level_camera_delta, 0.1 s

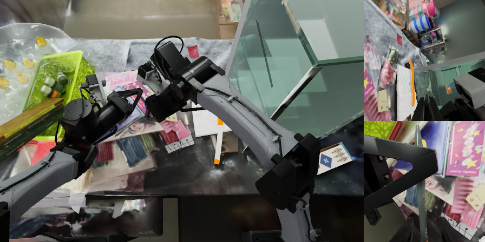R -81 600 283, -53 85 1, 65 40 65, 35. L -125 574 334, 62 18 76, 38 -92 -9, 7. Camera 773, 0 92 40, 100 0 0

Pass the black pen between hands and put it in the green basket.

R500493502501500501501 L499507498497500501493
